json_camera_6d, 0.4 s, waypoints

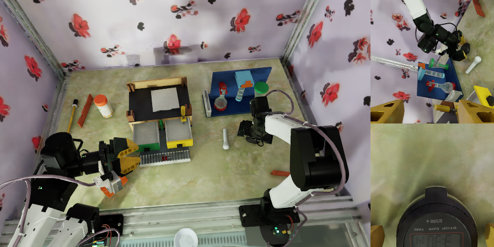R 287 49 933, 12 23 97, 96 23 -18, 79. L -139 85 620, 95 -16 26, -2 80 60, 43. Camera 841, -2 -52 -85
{"right": {"position": [0.287, 0.049, 0.933], "rotation": [0.261, -0.946, 0.192, 0.957, 0.229, -0.176], "gripper": 0.079}, "left": {"position": [-0.139, 0.085, 0.620], "rotation": [0.302, 0.573, -0.762, -0.024, 0.803, 0.595], "gripper": 0.043}}

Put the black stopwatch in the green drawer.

{"right": {"position": [0.287, 0.049, 0.933], "rotation": [0.262, -0.945, 0.193, 0.958, 0.230, -0.174], "gripper": 0.040}, "left": {"position": [-0.139, 0.086, 0.620], "rotation": [0.301, 0.572, -0.763, -0.024, 0.804, 0.594], "gripper": 0.044}}
